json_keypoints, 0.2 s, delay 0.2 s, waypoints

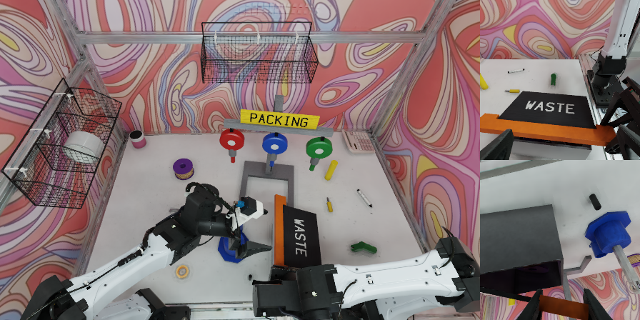R 87 -47 145, 54 9 -84, 10 98 18, 37. L 168 -4 238, 0 -96 -27, -100 -1 5, 95. Camera -114 67 872, 63 -1 -78, -2 -100 0
{"right": {"points": [22.5, -58.6, 245.0, 84.5, -75.5, 139.7, 90.5, -19.5, 149.8]}, "left": {"points": [168.0, 111.9, 270.8, 110.3, -4.2, 240.9, 225.3, -2.9, 235.5]}}

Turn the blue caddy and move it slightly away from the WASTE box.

{"right": {"points": [30.2, -29.0, 224.2, 94.2, -54.2, 122.1, 101.3, 0.1, 128.0]}, "left": {"points": [167.4, 111.1, 270.9, 109.7, -5.2, 240.5, 226.0, -3.2, 235.1]}}
